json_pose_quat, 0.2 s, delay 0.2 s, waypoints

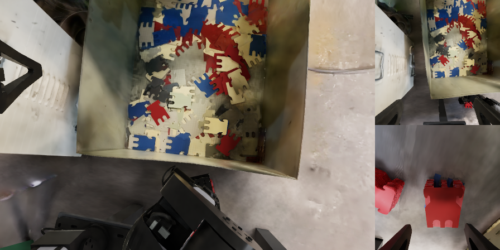R 111 -4 74, -1 -3 -100, 92 39 -3, 71. L 278 259 591, 45 -2 -89, 0 -100 3, 92. Camera 207 4 803, 16 11 -98, 16 -98 -8
{"right": {"position": [0.111, -0.004, 0.074], "rotation": [0.002, 0.554, 0.833, -0.017], "gripper": 0.071}, "left": {"position": [0.278, 0.259, 0.591], "rotation": [0.014, 0.973, 0.003, 0.230], "gripper": 0.092}}

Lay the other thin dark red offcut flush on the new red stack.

{"right": {"position": [0.116, 0.003, 0.066], "rotation": [0.004, 0.544, 0.839, 0.001]}, "left": {"position": [0.278, 0.258, 0.591]}}
